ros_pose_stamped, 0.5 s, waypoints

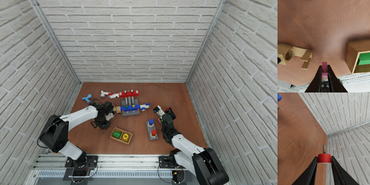R 312 -290 144, 93 -28 -25, 8 -51 85, 32. L 212 188 56, -5 6 -100, -51 -86 -3, 11. Camera -140 -73 889, 64 1 -77, 1 -100 0
right_pose: {position: {x: 0.3121, y: -0.2896, z: 0.1437}, orientation: {x: 0.731, y: 0.305, z: 0.472, w: 0.388}}
right_gripper: {position: 0.0318}
left_pose: {position: {x: 0.2115, y: 0.1878, z: 0.0559}, orientation: {x: -0.964, y: 0.263, z: 0.033, w: 0.024}}
left_gripper: {position: 0.0114}

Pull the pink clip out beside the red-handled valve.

right_pose: {position: {x: 0.3123, y: -0.2891, z: 0.1444}, orientation: {x: 0.731, y: 0.303, z: 0.473, w: 0.388}}
right_gripper: {position: 0.0000}
left_pose: {position: {x: 0.1946, y: 0.1941, z: 0.0452}, orientation: {x: -0.963, y: 0.258, z: 0.078, w: 0.024}}
left_gripper: {position: 0.0000}
